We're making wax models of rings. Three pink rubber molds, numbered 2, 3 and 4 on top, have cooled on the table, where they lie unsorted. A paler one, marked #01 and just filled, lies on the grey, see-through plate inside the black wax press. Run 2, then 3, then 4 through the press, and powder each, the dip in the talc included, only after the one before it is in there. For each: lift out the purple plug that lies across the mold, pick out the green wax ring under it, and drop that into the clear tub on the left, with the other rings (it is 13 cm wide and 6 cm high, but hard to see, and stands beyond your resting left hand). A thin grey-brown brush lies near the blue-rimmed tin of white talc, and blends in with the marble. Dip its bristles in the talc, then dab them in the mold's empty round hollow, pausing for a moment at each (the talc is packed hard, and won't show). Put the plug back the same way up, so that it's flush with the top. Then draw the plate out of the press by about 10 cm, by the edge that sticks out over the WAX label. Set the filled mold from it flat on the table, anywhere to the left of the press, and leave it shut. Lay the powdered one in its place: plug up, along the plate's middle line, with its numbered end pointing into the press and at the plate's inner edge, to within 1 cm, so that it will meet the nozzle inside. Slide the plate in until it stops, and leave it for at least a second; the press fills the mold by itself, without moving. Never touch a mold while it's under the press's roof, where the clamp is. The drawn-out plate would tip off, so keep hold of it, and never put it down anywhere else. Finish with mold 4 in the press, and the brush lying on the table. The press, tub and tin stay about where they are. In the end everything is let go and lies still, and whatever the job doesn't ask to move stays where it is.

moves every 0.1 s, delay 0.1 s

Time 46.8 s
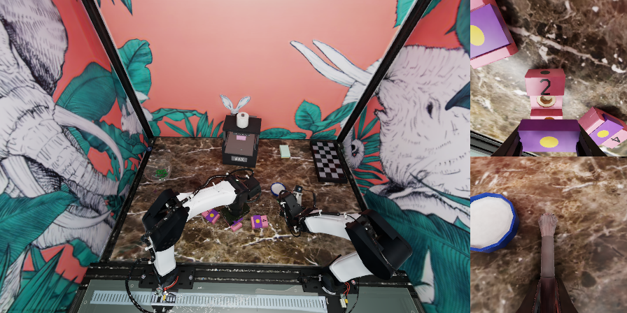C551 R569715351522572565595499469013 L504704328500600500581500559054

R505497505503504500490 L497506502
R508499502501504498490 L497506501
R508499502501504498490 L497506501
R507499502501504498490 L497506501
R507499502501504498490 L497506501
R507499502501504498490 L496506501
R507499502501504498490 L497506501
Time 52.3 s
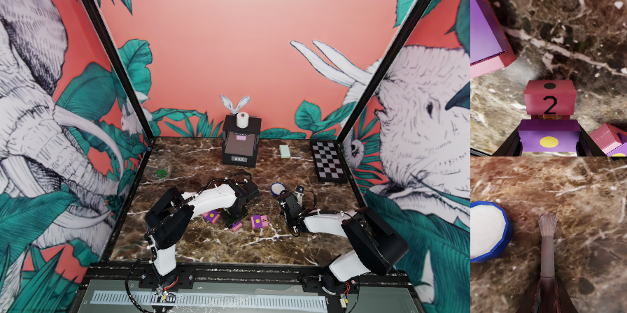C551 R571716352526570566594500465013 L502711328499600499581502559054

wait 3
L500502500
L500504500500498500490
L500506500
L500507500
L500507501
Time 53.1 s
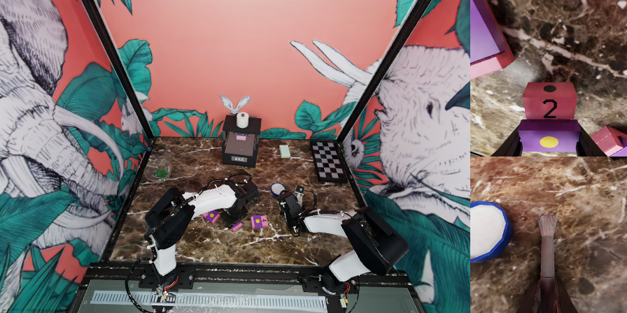C551 R571716352526570566594500465013 L502713328499600499580501560054

L501507501
L501507501
L501507501
L501504501
L501503501
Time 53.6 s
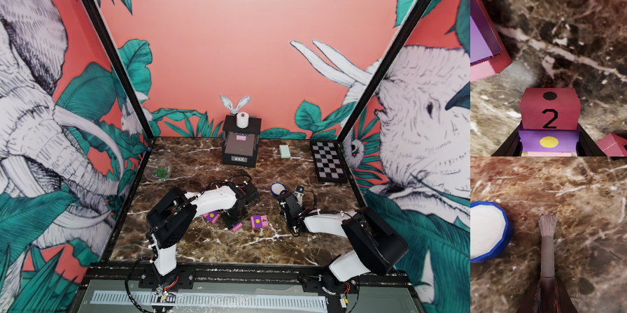C551 R571716352526570566594500465013 L502714328499600499580501560054

L501503501
L501503501
L501503501
L500503501
L500503501
L500503501
L500503500
L500503500
L500503500
L500503500
L500503500
L498498509500509500490
L496493519501518499490
L493493527501525499490
L491493531501528499490
L490494529501531500490
L490494527501532500490
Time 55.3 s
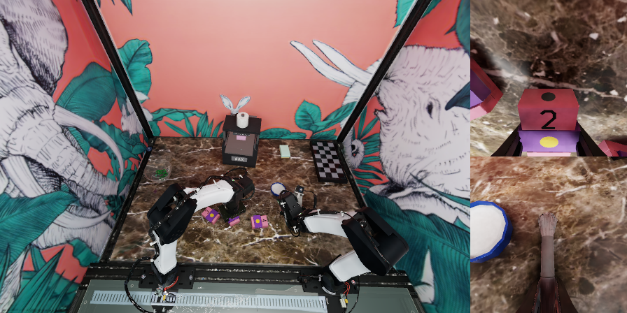C551 R571716352526570566594500465013 L499714335500600499589500546054

L488494526501532500490
L487494526501532500490
L485494526501532501490
L484494526501532501490
L483494525501532501490
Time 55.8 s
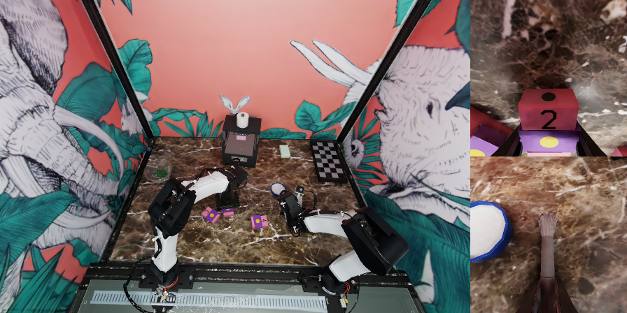C551 R571716351526570566594499465013 L494714345501600499599499515054

L482494524501532501490
L481494523501532501490
L480494522501532501490
L479494521501532501490
L478494521501532501490
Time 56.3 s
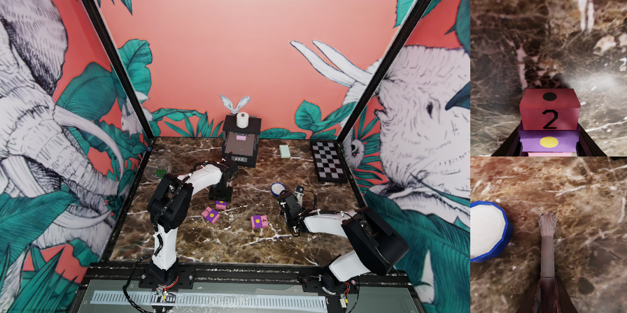C551 R571716351526570566594499465013 L486714354501600500598499482054

L478494520501531501490
L478494520501531501490
L477494519501530501490
L477495518501530501490
L476495517501529501490
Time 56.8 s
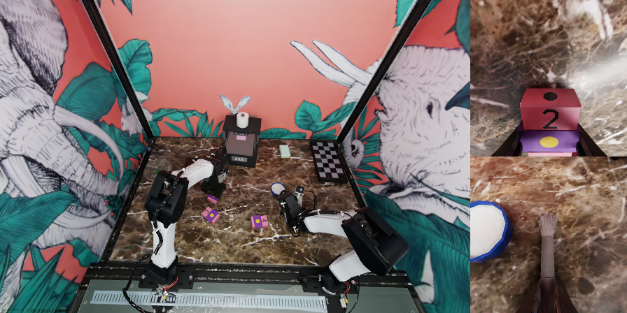C551 R571716351526570566594499465013 L477714361501600500588500452054

L476495517500528501490
L484494513500516501490
L491494509500505500490
L498495503
L500495502
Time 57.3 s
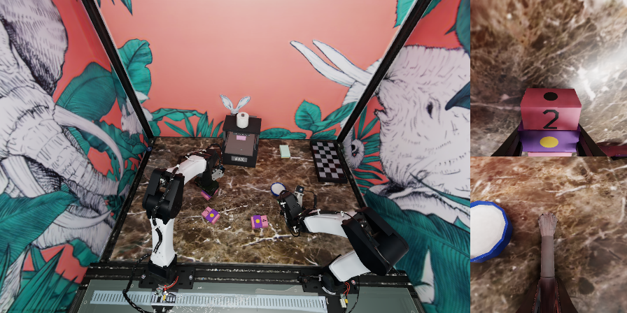C551 R571716351526570566594499465013 L470714365500600500577500437054

L499498500499502500490
L498502497499503500490
L498502497499503500490
L498502497
L498502497
L498502497
L498502496
L498502496498502500490
L498502496498502500490
L498502497
L498502497
L498502497
L498502497
L498502497
L498502497
R499498500501500500540 L500499500500501500517
R499496501501500501540 L502496502501500500517
R500480500501500501540 L502473503503500499515
R501465499501501502519 L503447504505500498500
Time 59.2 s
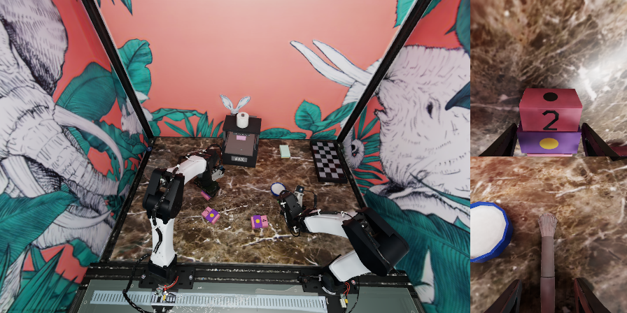C551 R571715351525570567594500465054 L470715365500600500577500436069

R485450508509503508513 L503425509509498494500
R470443518517506514500 L503409514513496490500
R451453528523508524500 L498399524523492484500
R438462534528510532500 L494396532529489479500
R431466539530511539500 L491398534533489477500
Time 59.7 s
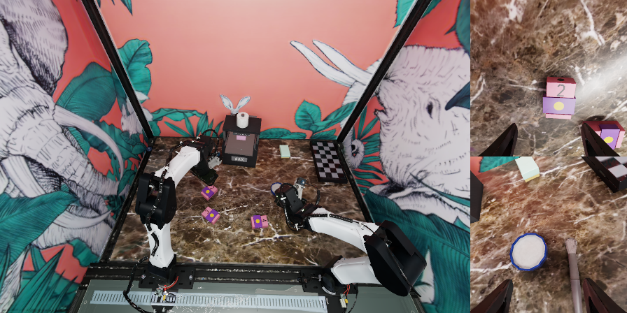C551 R562697356518561577591519464070 L468693371506599513580502441069

R427463542532511544500 L492398536535490476500
R426455543532509549500 L496408533533493479500
R425449544532508552500 L500415529531496482500
R425449542530506554500 L503440521524498486500
R425451540529505555500 L504460514518500489500
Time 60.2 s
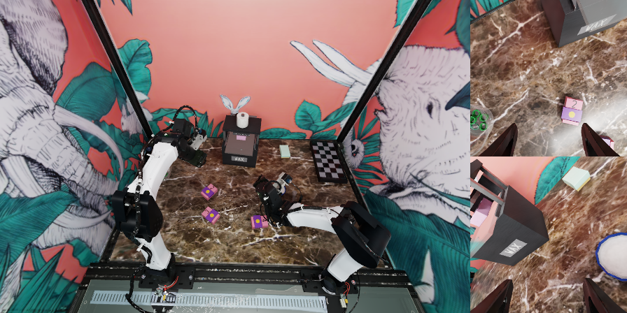C551 R536689370503537593567568471070 L462669382522587544588501453069

R427454537526502555500 L505471507513501492500
R429456534524500554500 L506475503510501494500
R442467534520498547500 L505483501506501497500
R453480535516496540500 L503492500502501499500
R471496528511496527500 L503492499
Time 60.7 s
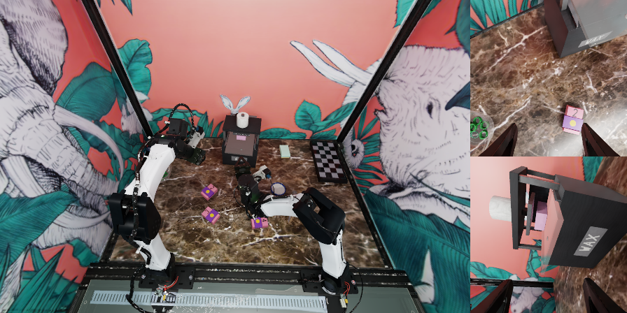C551 R510677386493507599517598494070 L461668385525584549589500454069

R482507522507496517500 L503491499
R492506513504497510500 L503490500503501499500
R494501509503497506500 L503490500503501499500
R495501505502498504500 L503489501503501499500
R496505503500499501500 L503489501503501499500
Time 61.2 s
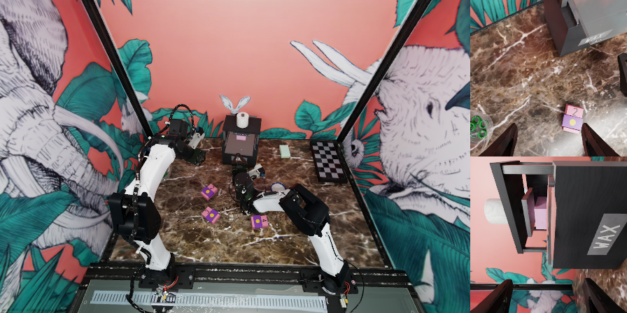C551 R506679392492501600502600499070 L461668384525584548589499454069

R496506503 L503489501503501499500
R496506503 L503488501504501499500
R495506503 L503488501504501499500
R495506503 L503488501504501499500
R495506503 L503488502504501499500
R495506503 L503487502504501499500
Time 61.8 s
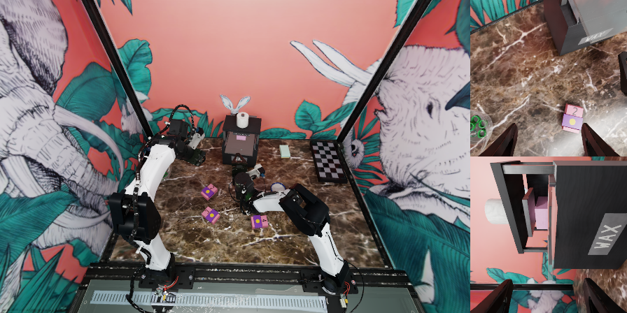C551 R506679392492501600502600499070 L461669384525584547589499454069

R495506503 L503487502504501499500
R495506503 L503487502504501499500
R497505502 L503487502504501499500
R498502501 L503487502504501499500
R498499500 L503487502504501499500
R498499500 L503487502504501499500
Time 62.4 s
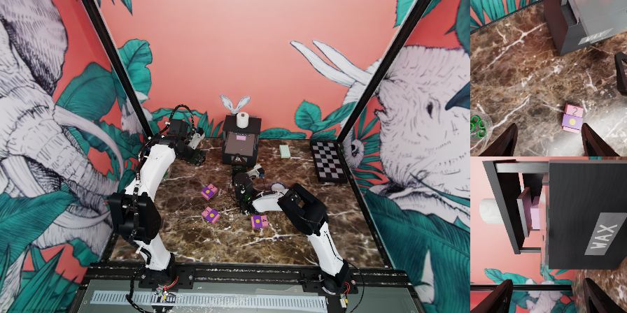C551 R506681393493501600502600499070 L461669384525584547589499454069

R498499500 L502488502504501499500
R498499500 L502490501503501499500
R498499500 L501492500
R498499500 L502492500
L502493500
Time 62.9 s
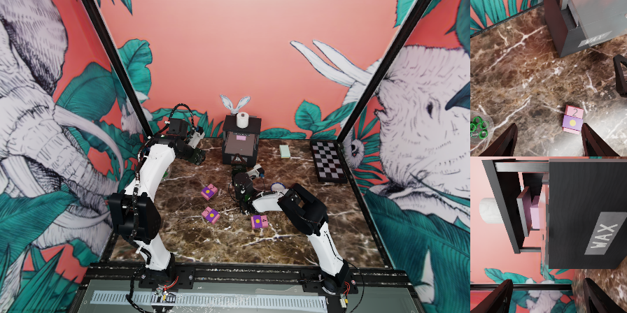C551 R506681393492501600502600499070 L461668384525584549589500454069

L502493500
L501494499
L501494499
L502494499
L502494499
L502494499
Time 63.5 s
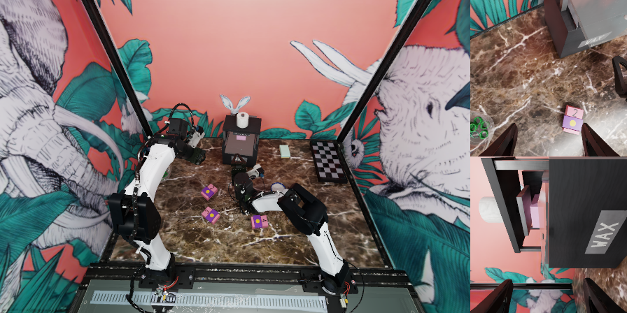C551 R505681393492501600502600499070 L461667385525584549589500454069

L502494499
L502494499
L501494499
L501494500
L500496500
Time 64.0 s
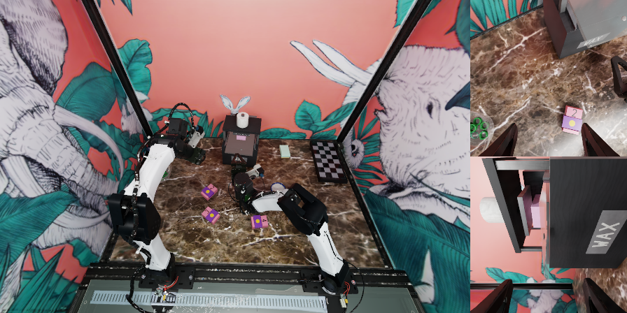C551 R505681393492501600501600499070 L462666385526583549589500454069

hold
hold
hold
R500499509
R500499517500498499500
R502499523
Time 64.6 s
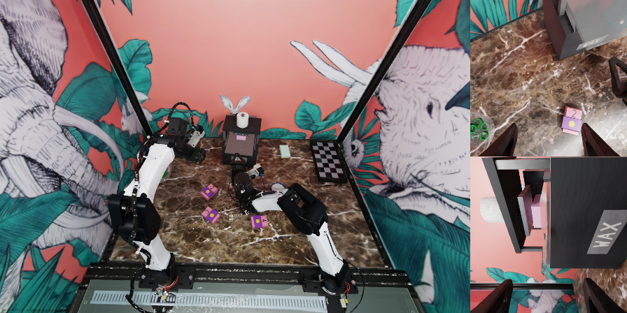C551 R505680394491500600501600500070 L462666385526583550589500454069

R504502523
R502505520498499497500
R499507517497499497500
R499508516497499497500
R499508515497499497500
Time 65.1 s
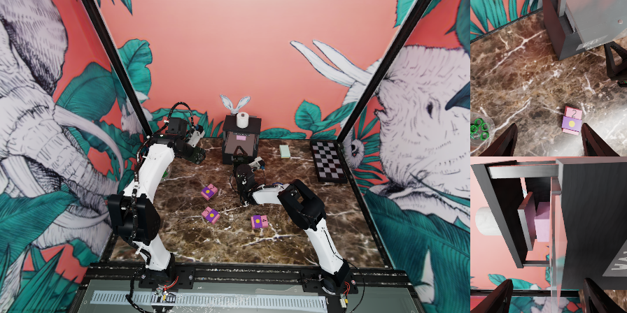C551 R507679403492498600499600502070 L462665385526582550589500454069

R500507510497499497500
R501507505497499497500
R501506500498500497500
R501504498
R501504498
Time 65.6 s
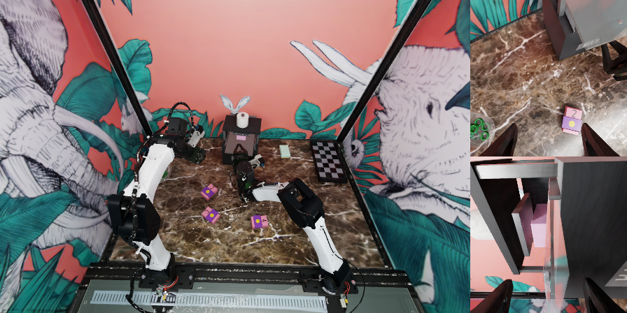C551 R507679407492499600500600501070 L462665385526582550589500454069

R501504498
R501504498
R501504498
R501504498
R501504498
R501504498
R501501499
hold
R501497500
R501497500
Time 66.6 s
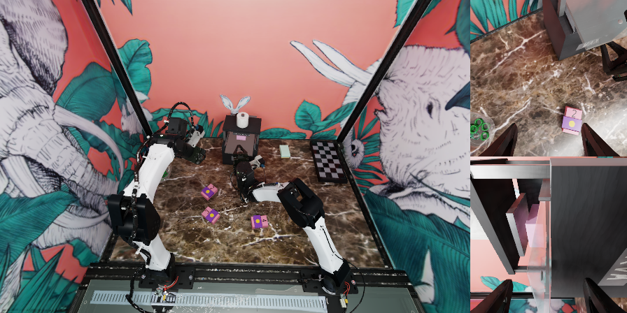C551 R508681406492501600502600499070 L462665385526582550589500454069

R501497500
R500497500
R500497500
R500497500
R501497500
R500498500500500501460
R500499500500500501460 L500500500
R500498500500500501460
R500498500500500502469
R500498500500500502479
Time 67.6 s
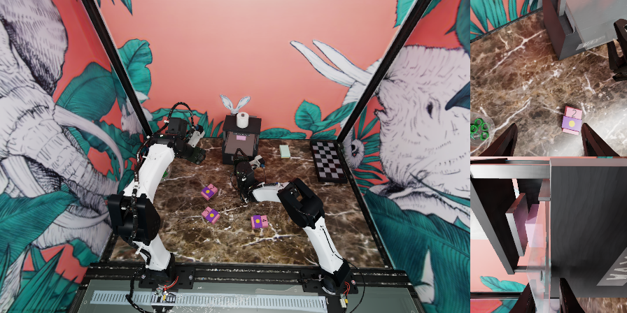C551 R508680406492500600501600500008 L462666384526583550589500454069

R500501500499500501493
R500501500499500500493
R500500500499500500493
R500491494501500502493 L507493504500496501500
R499482488503500503493 L515487508499491502500
R499482482503500503493 L538482520506483502500
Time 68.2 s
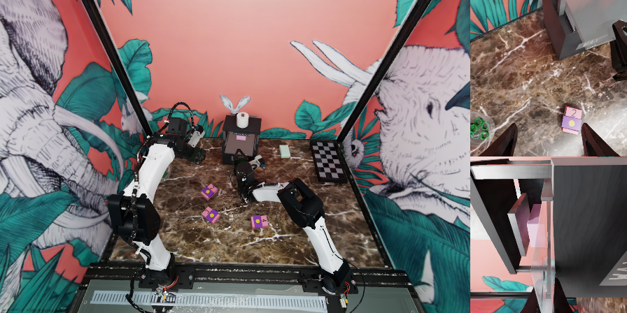C551 R508680406492500600501600500008 L463664384526583550589500454069

R498483476503500503493 L557485530512477501500
R497483473503501503493 L568498531515472497500
R497483472503501503493 L569500535518469494500
R497484472503501503493 L557503537518470492500
R497484471503501503493 L548504536517474491500
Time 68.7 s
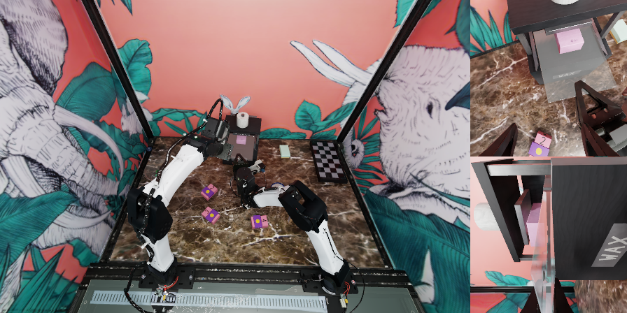C551 R507680398491501600501600499008 L492660388518575564595504469069

R497484471503501503493 L532506532513480493500
R497485471502502503493 L520508528509485495500
R497485472502502503493 L508503522507489497500
R497485473502501503493 L503500517505492498500
R498486476502501503493 L498497510504494498500
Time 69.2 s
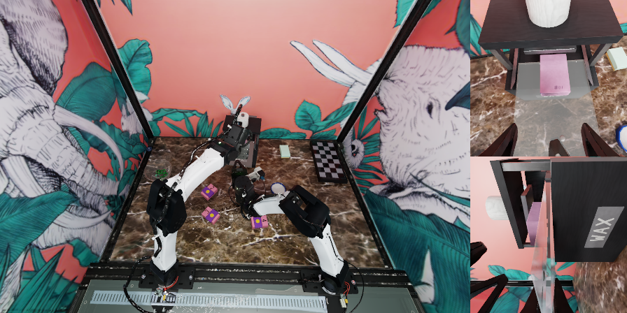C551 R505680387491501600501600499008 L505664395511568573599501484069

R498486478502501503493 L497495505502496498500
R498486482502501503493 L497497504502497499500
R499486485502501503493 L497498504502497499500
R499486490502500502493 L498498504502497499500
R499487493502500502493 L498498504502497499500
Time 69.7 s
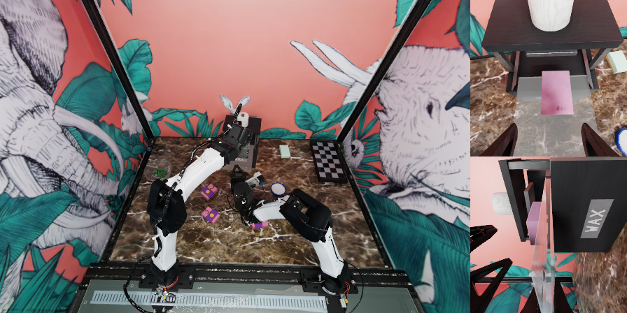C551 R505680382491501600501600499008 L505664395511567573599501484069

R498493496501500501493 L498498504502497499500
R496500498500500499493 L498498504502497499500
R496500497 L498498504502497499500
R496499497 L499498503
R496499497 L498499503
R496499497 L498499502
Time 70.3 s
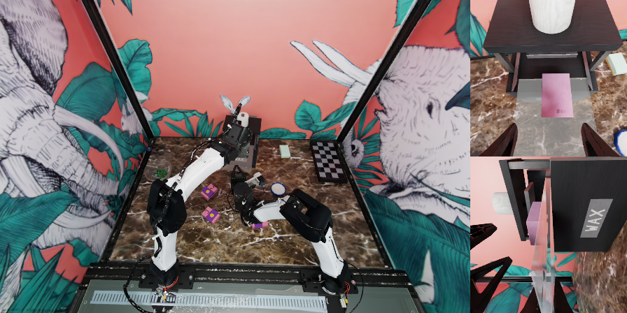C551 R505680381491501600501600499008 L505663396511566574599500485069

R496499497 L498500502
R496499498
R497499498 L498501501
R497499498 L498501501
R497499499
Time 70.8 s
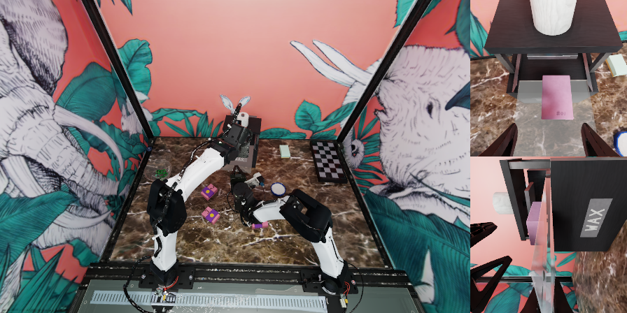C551 R505680381491501600501600499008 L505663396511566575599499486069

R497499499 L498501501
R497499499 L498501501
R497499499
R497499499
R497499499
R498499500
R498499500
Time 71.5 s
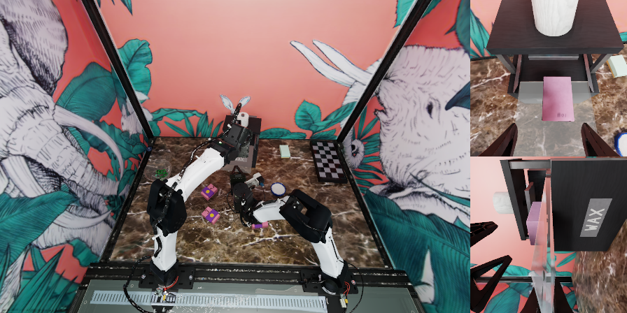C551 R504680381492501600501600499008 L504663396510566575599500486069

R498499500
R498499500
R498499500
hold
L505516505499502501500
R500500500 L509531509498503502500
L510537512497503502500
L510539513497503502500
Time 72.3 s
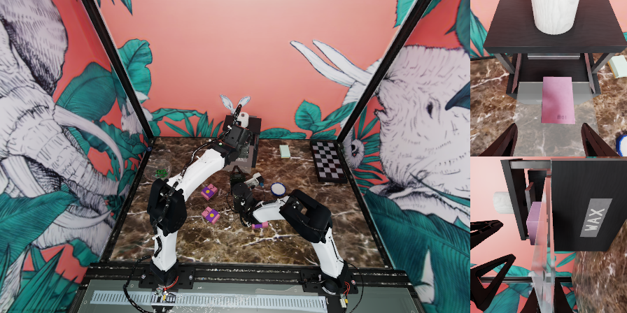C551 R504680381492501600502600499008 L505666397510565575599500487069

L508536511498503502500
L507530509498503501500
L506525509499503501500
L506523509499503501500
L504521506498503502500
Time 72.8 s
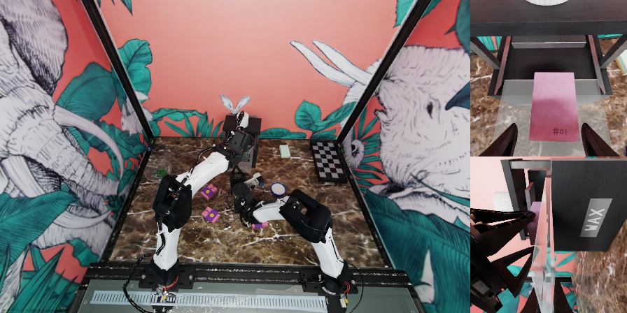C551 R504680381492501600502600499008 L507675400510566574599501486069

L502517505498503502500
L501505502499502501500
L501495500500502499500
L501495500
L501496500
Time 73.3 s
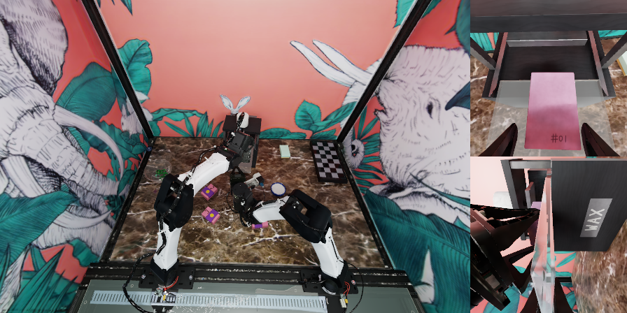C551 R504680381492501600502600499008 L507677400510566574599501486069

L501496500
L501496500
L501496500
L501496500
L501496500
L500496500
L500496500
L500495500
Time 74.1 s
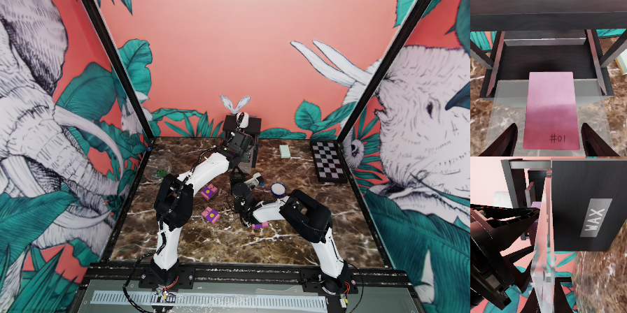C551 R504680381492501600502600499008 L508677400512566574599500485069

L500495500
L500495500
L500495500
L500498500501500500460
R500500499 L501500500500500500460
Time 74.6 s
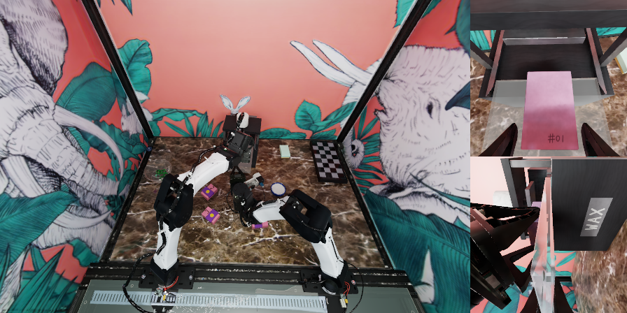C551 R504680381491501600502600499008 L508677400512567574599500485051

L501500500500500500460
L500500500500500500460
L499477498504500500460
L498454496509499499460
L493444494510499499490
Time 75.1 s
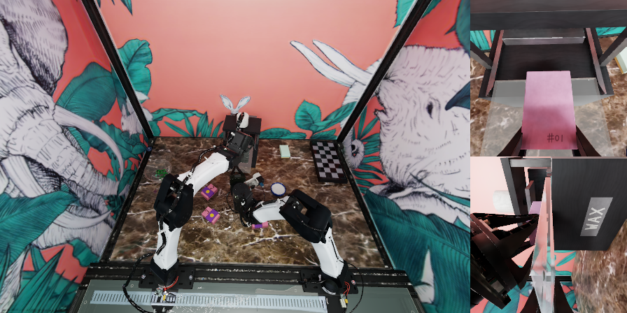C551 R504680381491501600502600499008 L508676400512567573599500484046

L488436495511498498490
L481452499510500497490
L478475501507502497490
L465499507504503499490
L458512512502504500490
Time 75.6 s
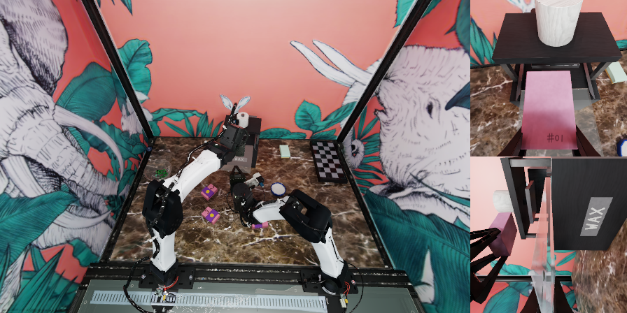C551 R504680381491501600502600499008 L499663399514561578599498484046

L455514515503505500490
L455508516504506499490
L459513519504507499490
L462521523503508499490
L466526526503508499490
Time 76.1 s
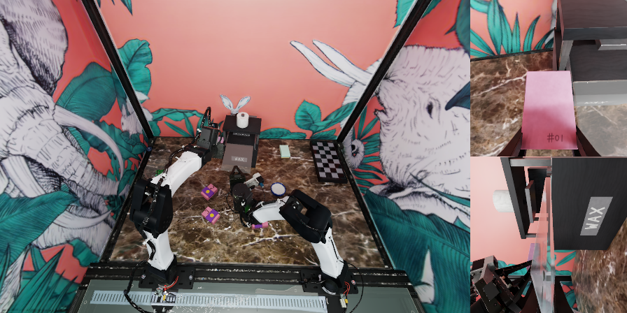C551 R504680380491501600502600499008 L478674404513565575599500484046

L469531529503508499490
L478534538504508500490
L484536544504508500490
L495538548504508500490
L501533551505508499490
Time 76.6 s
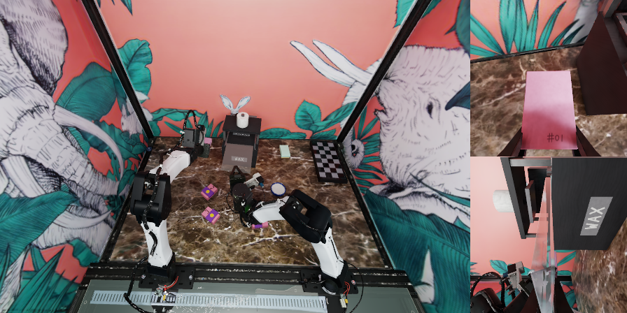C551 R504680380491501600502600499008 L463687415515566573598499480046

L506531552506507499490
L508533551505506499490
L508536546504505499490
L507539540503504499490
L505538528503503499490
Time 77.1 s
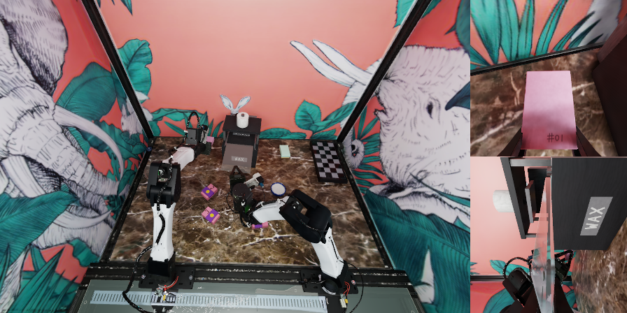C551 R504680380491501600502600499008 L464702433520566573597499474046

L503535521503503499490
L502536510502502499490
L502537505502502499490
L502532503
L503533501
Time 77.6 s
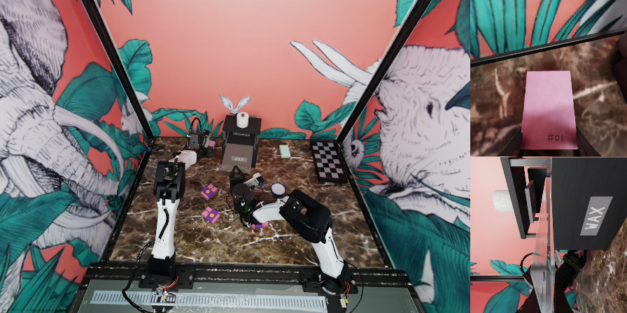C551 R504680380491501600501600499008 L464715437521566572596499473046

L502528501
L502526500499501500490
L501520496497500500490
L500515494495499500490
L500515494495499500490
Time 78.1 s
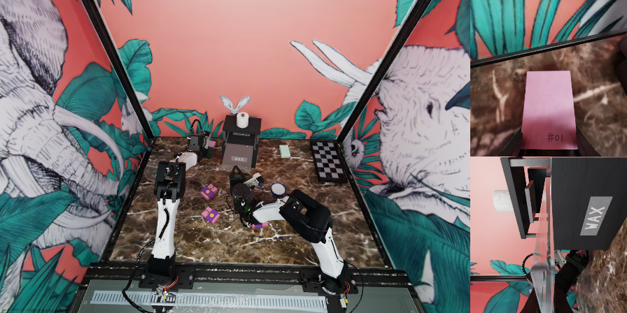C551 R504680380491501600501600499008 L464716438521564574596499473046

L500515494495499500490
L501515494495499500490
L500515494495499501490
L500515494496499501490
L501515494496500500490
L501515494496500500490
L501515494496500500490
L501515494496499501490
L500515494496499501490
L501515494496500500490
L501515494496500500490
L501515494496500500490
L500509496497500500525
L500503498498500500525
L498483492499501500522
L497462486
L496450473500503500500
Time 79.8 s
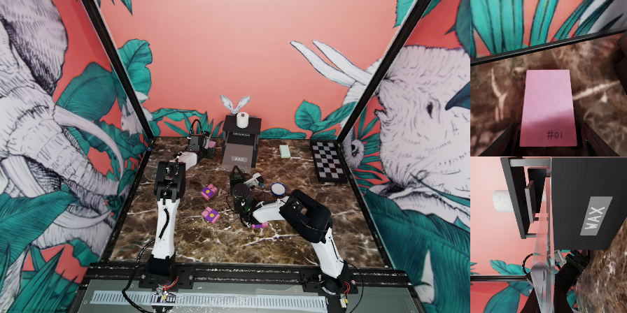C551 R504680380491501600501600499008 L464715436521566572596499473070

L497440464502506500500
L499452449503510501500
L502471437503514501500
L505491426501516501500
L506498425501517500500
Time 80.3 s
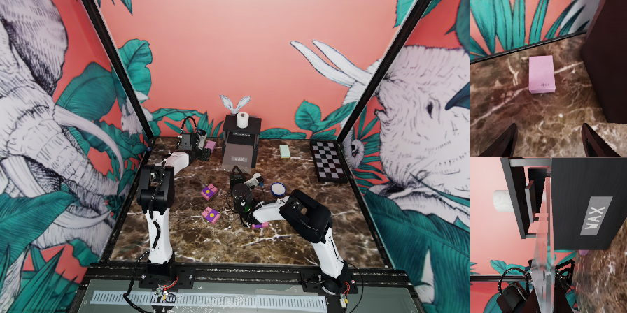C551 R504680380491501600501600499008 L461700413527568568593499464070

L507495427502517500500
L507489429504518499500
L508489427504518498500
L508493423502518498500
L508496422502518497500
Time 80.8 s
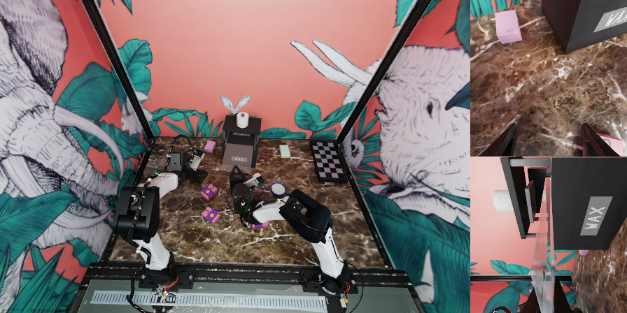C551 R504680380491501600501600499008 L461699384538570561586498450070

L508497422501518497500
L507503434503516497500
L507508446504514497500
L508520466501510497500
L507527480499507497500
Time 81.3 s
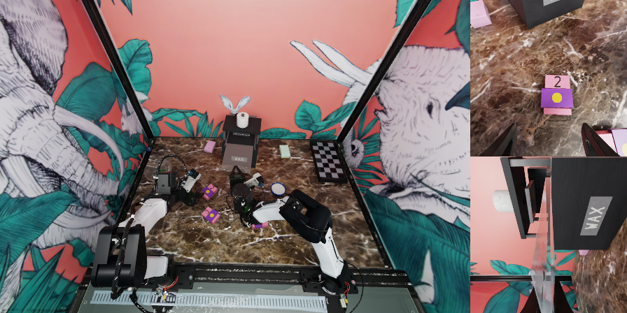C551 R504680380491501600501600499008 L461699358548567556578498437070

L506519492500505498500
L504512497501504498500
L503503501502502499500
L502501504503500500500
L502502502
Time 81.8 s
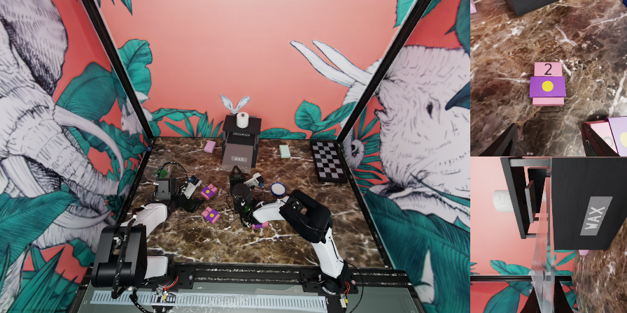C551 R504680380491501600501600499008 L461704355550567555576497435070

L502503501
L501504499
L502505499
L502505498
L502505498
L502505498
L502505498
L502505498
L502505498
L502505498
L502505498
